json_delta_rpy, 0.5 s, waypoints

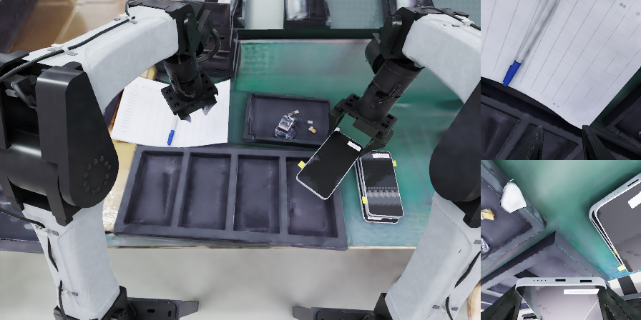R 362 -210 89, -23 20 -95, -62 -78 -1, 76. L 424 130 96, 9 1 -100, 54 -84 4, 39. Camera 54 2 572, 47 4 -88, 5 -100 -2

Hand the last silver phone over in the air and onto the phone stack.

{"right": {"position": {"x": -11.4, "y": -97.5, "z": -24.0}, "rotation": {"roll": -1.0, "pitch": 0.4, "yaw": 37.5}, "grip": 0.59}, "left": {"position": {"x": 30.0, "y": 66.0, "z": -21.7}, "rotation": {"roll": 4.8, "pitch": -1.7, "yaw": -36.0}, "grip": 0.41}}
